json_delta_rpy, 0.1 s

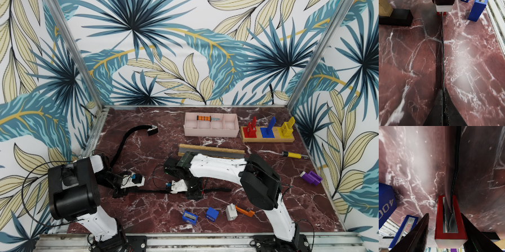R 195 11 32, -1 -19 -98, 100 -3 0, 52. L 206 270 30, -2 -66 -75, -100 3 0, 3. Camera -116 55 865, 63 -1 -77, -1 -100 1

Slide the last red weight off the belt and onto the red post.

{"left": {"grip": 0.00}}
